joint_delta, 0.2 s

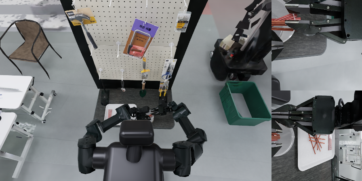R joints -27 -34 41 -68 -12 -2 68, 470 -133 126, 1 82 -58, 100 -1 1, 20. L joints -37 16 -67 -76 12 26 -43, 421 -102 94, -2 -71 -71, -100 3 0, 4. Camera -160 -28 1394, 56 3 -83, 3 -100 -2

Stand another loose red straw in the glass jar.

R501500501497500502497504 L500500500500500500500496
